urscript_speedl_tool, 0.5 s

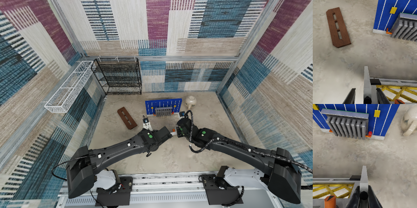R 148 654 342, -16 70 69, 98 0 22, 10. L -60 654 291, -20 75 63, 96 0 29, 33. Camera 799, -1 77 63, 100 1 0

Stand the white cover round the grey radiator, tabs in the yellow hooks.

speedl(in_tool([0.000, 0.000, 0.000, 0.00, 0.00, 0.00]), a=5) # right
rq_move(245) # right
speedl(in_tool([0.020, -0.001, -0.034, 0.00, -0.01, 0.00]), a=5) # left
rq_move(159) # left
